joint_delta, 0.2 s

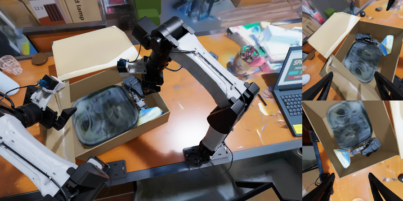R joints 34 100 113 -92 -15 -46, 256 -5 258, 1 31 -95, 99 -14 -4, 79. L joints 45 69 82 -92 45 90, 217 278 290, 60 -41 -69, -69 -69 -19, 94. Camera -60 32 783, 42 -8 -90, -18 -98 0

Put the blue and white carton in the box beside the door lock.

R501481513505512530501 L500500500500500500501
